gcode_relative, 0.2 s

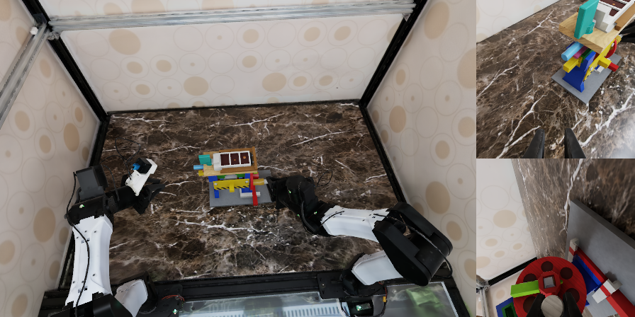R 322 -91 94, 78 41 -47, -52 1 -85, 15. L 278 252 201, 57 -63 -53, -74 -67 0, 19. Camera -113 46 927, 54 -4 -84, -7 -100 0

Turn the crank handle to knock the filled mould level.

T1 G91 G1 X3.1 Y-0.8 Z-1.1 A-0.6 B0.6 C0.0 S13.1
T2 G91 G1 X0.0 Y0.0 Z0.0 A0.0 B0.0 C0.0 S18.9
